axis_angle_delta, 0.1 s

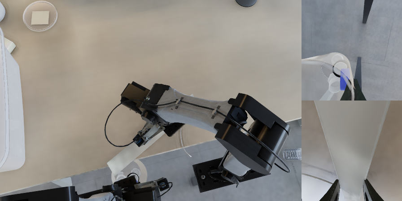R 186 -99 19, 8 -25 -97, 90 44 -4, 38. L 15 50 -70, 17 -25 -95, -98 -11 -14, 5. Camera -13 14 978, 27 -7 -96, -25 -97 0

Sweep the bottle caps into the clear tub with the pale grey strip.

right position: 1.1 -0.5 1.4; rotation: 0.52 -0.84 -0.14 1.4; gripper: 0.0
left position: -1.1 -1.3 0.1; rotation: -0.99 0.00 -0.16 2.0; gripper: 0.0
